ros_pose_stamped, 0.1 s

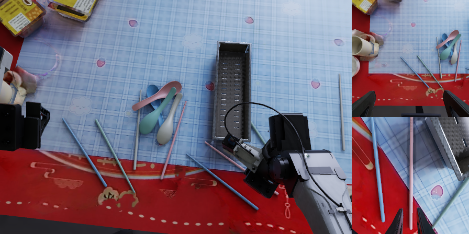R 255 -174 58, 8 14 -99, 87 -49 0, 20. L 270 279 306, 47 1 -88, 0 -100 -2, 92. Camera 153 -3 754, 30 4 -95, 11 -99 -1
right_pose: {position: {x: 0.2552, y: -0.1743, z: 0.0578}, orientation: {x: -0.861, y: -0.503, z: -0.071, w: 0.041}}
right_gripper: {position: 0.0205}
left_pose: {position: {x: 0.2698, y: 0.2786, z: 0.3062}, orientation: {x: -0.970, y: 0.002, z: -0.244, w: 0.008}}
left_gripper: {position: 0.0922}

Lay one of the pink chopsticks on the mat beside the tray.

right_pose: {position: {x: 0.2549, y: -0.1743, z: 0.0563}, orientation: {x: -0.864, y: -0.497, z: -0.065, w: 0.045}}
right_gripper: {position: 0.0215}
left_pose: {position: {x: 0.2699, y: 0.2786, z: 0.3062}, orientation: {x: -0.970, y: 0.002, z: -0.244, w: 0.008}}
